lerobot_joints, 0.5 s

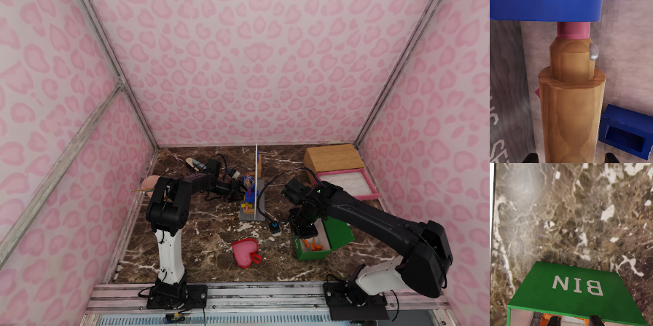R joints 44 83 68 -70 -8 -58, 168 -110 139, -6 15 -99, 98 20 -3, 21. L joints -14 118 72 -24 60 -24, 364 62 78, -4 -88 -47, 1 -47 88, 45. Camera -114 59 873, 64 1 -77, -1 -100 -2
{"right_j1.pos": 44.0, "right_j2.pos": 83.0, "right_j3.pos": 67.8, "right_j4.pos": -70.3, "right_j5.pos": -7.7, "right_j6.pos": -57.7, "right_grip.pos": 23, "left_j1.pos": -14.1, "left_j2.pos": 118.3, "left_j3.pos": 72.3, "left_j4.pos": -24.3, "left_j5.pos": 60.2, "left_j6.pos": -24.5, "left_grip.pos": 50}

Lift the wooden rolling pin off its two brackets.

{"right_j1.pos": 56.3, "right_j2.pos": 97.3, "right_j3.pos": 76.7, "right_j4.pos": -62.4, "right_j5.pos": -3.9, "right_j6.pos": -48.0, "right_grip.pos": 24, "left_j1.pos": -14.2, "left_j2.pos": 118.4, "left_j3.pos": 72.1, "left_j4.pos": -23.2, "left_j5.pos": 59.4, "left_j6.pos": -24.4, "left_grip.pos": 50}
